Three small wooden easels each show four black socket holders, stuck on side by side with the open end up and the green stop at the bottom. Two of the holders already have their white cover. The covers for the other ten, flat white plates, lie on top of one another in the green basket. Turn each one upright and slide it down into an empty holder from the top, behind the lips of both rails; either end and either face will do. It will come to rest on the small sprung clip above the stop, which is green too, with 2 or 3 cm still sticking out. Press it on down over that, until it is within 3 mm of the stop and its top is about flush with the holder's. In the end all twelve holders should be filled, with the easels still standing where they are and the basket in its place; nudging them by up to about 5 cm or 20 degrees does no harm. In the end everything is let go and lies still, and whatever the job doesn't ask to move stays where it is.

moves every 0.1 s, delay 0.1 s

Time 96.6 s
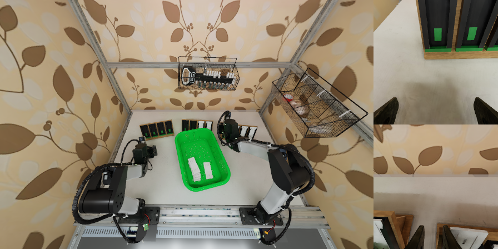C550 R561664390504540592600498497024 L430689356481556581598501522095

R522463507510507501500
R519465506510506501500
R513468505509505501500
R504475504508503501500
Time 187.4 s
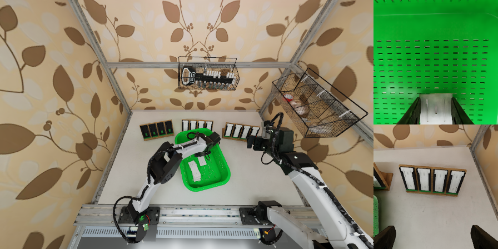C550 R592643344507562578600500491094 L519695350491594533597501523038

L498438502503500500500
L488429504507500501500
L478422506510500502500
L460425512516500504500
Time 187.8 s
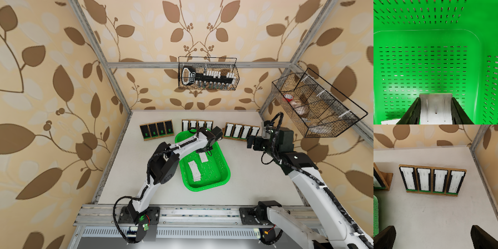C550 R592643344507562578600500491094 L520683352491594534597501523038

L447429521522500505500
L443443524524499506500
L448455525524499506500
L457463527523500504500
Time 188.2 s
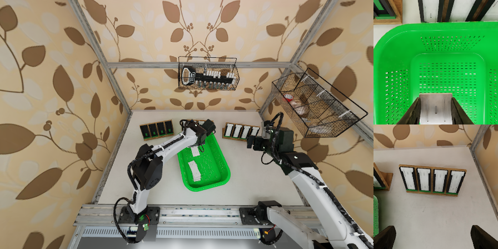C550 R592643344507562578600500491094 L505667355487588546597502523038

L474471521518501502500
L474469522519501502500
L471466524522501501500
L463464524523500502500
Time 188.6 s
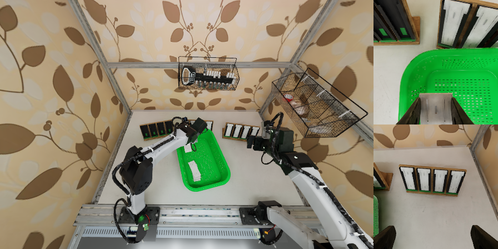C550 R592643344507562578600500491094 L495664360484581557597504522038

L472464521520499501500
L474462523522500500500
L475465522522500501500
L472469519521500501500
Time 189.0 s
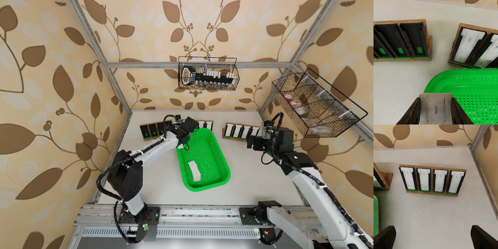C550 R592643344507562578600500491094 L484660365482573566597505522038

L473465521520499500500
L483465518518499499500
L487467515517500499500
L489470512516500499500
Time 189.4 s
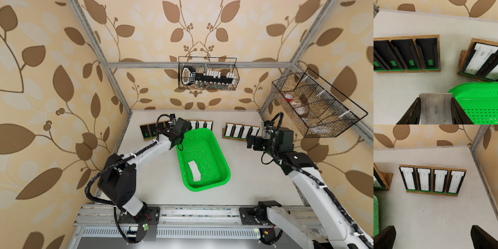C550 R592643344507562578600500491094 L477658369480565573597505522038

L487472510514499499500
L488471510514499499500
L489470509514499498500
L490471508513499498500
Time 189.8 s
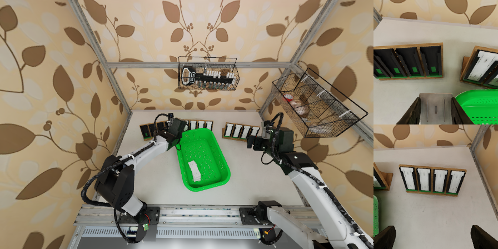C550 R592643344507562578600500491094 L474657371480561577598505521038

L490471508513498498500
L491472508513498498500
L493474506511498498500
L495474504510498497500
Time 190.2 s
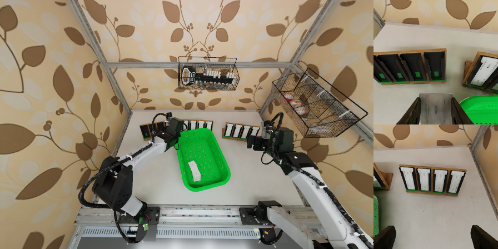C550 R592643344507562578600500491094 L471656372480558579598506521038

L496474503510498497500
L497475503510498497500
L497475503510498497500
L496476503510498497500
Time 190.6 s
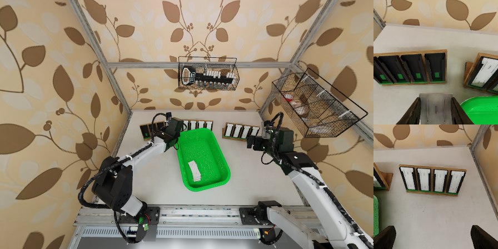C550 R592643344507562578600500491094 L471655372480557579598505521038

L497478502508498497500
L498485502506499498500
L499495502
hold
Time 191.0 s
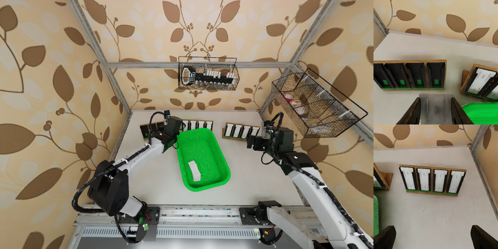C550 R592643344507562578600500491094 L470649373480551584597501522038

L500503500
L500503500
L500503500
L500503500
L501502499
L501502499
L501502500
L501502500
L501502499
L501502499
L501502500
L501502500
L501502500
L501502500
hold
L498496510504500501500
L495489520510500502500
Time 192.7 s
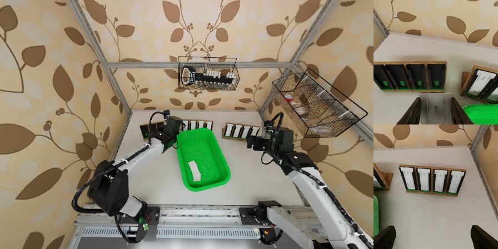C550 R592643344507562578600500491094 L470649373480550584597501522038

L492482533516500504500
L490477541521500504500
L493478535519500504500
L494474536521501504500
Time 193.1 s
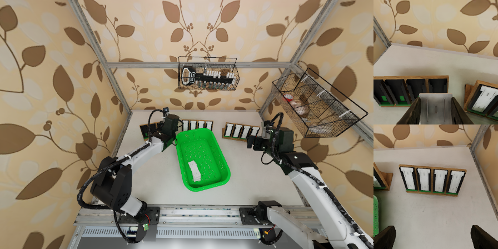C550 R592643344507562578600500491094 L467647381479540589597502522038

L494469538524501503500
L494473532521501502500
L494473532521501502500
L497472530521502502500
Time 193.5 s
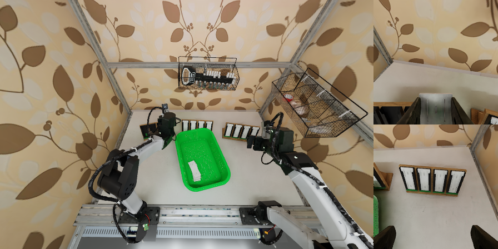C550 R592643344507562578600500491094 L464643391477524594597503523038

L498472529521502502500
L499480524518502501500
L501482519516502500500
L502484514514503499500
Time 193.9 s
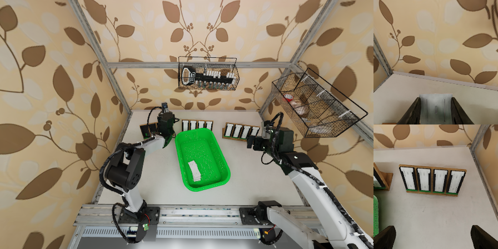C550 R592643344507562578600500491094 L462643398476512596597504524038

L503485511512503499500
L502488508509502499500
L502493506507502499500
L502497505506502499500
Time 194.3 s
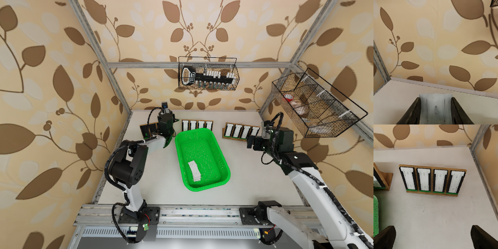C550 R592643344507562578600500491094 L462642401477506597597502523038

L502501504505502499500
L502503504504502499500
L501502503503502499500
L501499503503502499500
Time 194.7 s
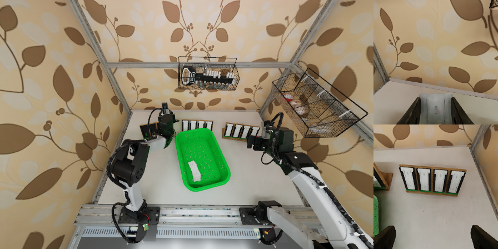C550 R592643344507562578600500491094 L462643401477504597597502523038

L501497502503501499500
L501497502503501499500
L501498502503501499500
L501499502503501499500
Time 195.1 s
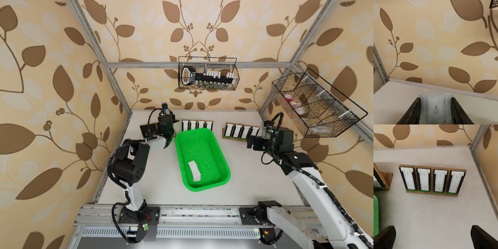C550 R592643344507562578600500491094 L462643401477503597597501523038

L501499502
hold
hold
hold
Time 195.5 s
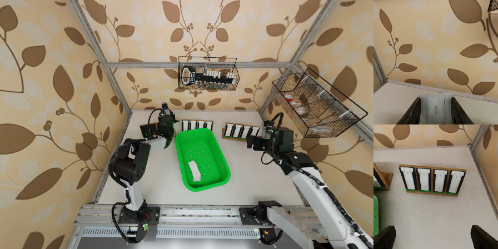C550 R592643344507562578600500491094 L463643402478501597597500522038

hold
L500505500
L500509501
L499513501
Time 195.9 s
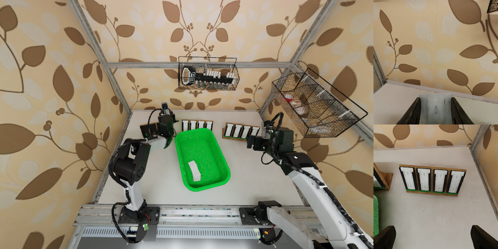C550 R592643344507562578600500491094 L463643402478501598598499522038

L499515502
L499515500
L500513499
L500518494
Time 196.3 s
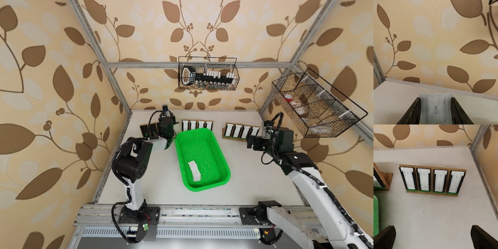C550 R592643344507562578600500491094 L463647402478501598598499522038

L501525491
L501525492497500501500
L501522493497499501500
L501517493
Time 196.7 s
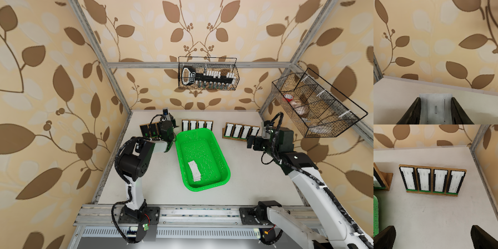C550 R592643344507562578600500491094 L463652400480500598598499520038

L501519493
L500520493497498501500
L499518494498498501500
L499516495497497501500
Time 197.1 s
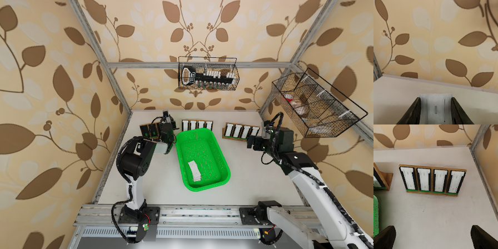C550 R592643344507562578600500491094 L464655399481499598598498519038

L499515496497497501500
L499516495497497501500
L498518495497497501500
L498516495497497501500
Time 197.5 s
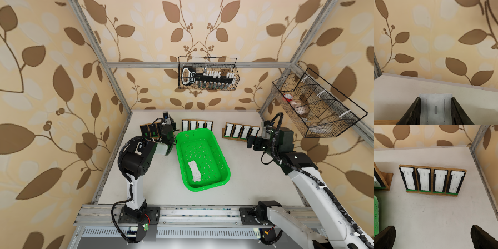C550 R592643344507562578600500491094 L464657398481499598598498519038

L498513496497497502500
L498511497497497502500
L497510498497497501500
L497509498496497501500
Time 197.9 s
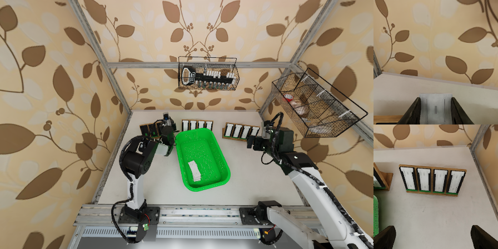C550 R592643344507562578600500491094 L464658398481498598598498519038

L498510498496497501500
L498509498496497501500
L497509498497498501500
L497507499497498501500
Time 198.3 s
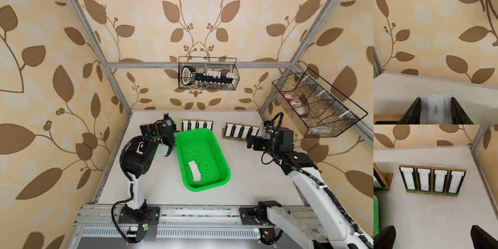C550 R592643344507562578600500491094 L464659397480499598598499520038

L498506499
L499503500
L500502500
L499503500
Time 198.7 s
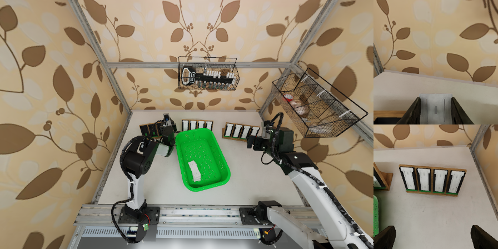C550 R592643344507562578600500491094 L464660397479500598598500521038

L500502500
L499502500
L499502500
L499502500
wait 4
L500501500499500500515
L500501500499500500515
L501498500501501500510
L504491501504503498500
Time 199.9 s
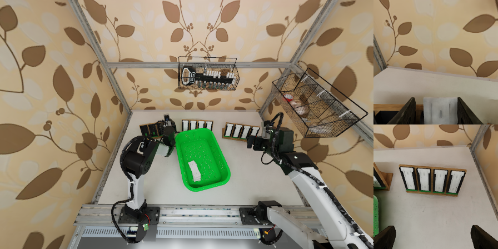C550 R592643344507562578600500491094 L463663397477504597597502523052

L504491501504503498500
L504492501504503499500
L503478502496502497500
L502464503488502496500
L502460504481501495500
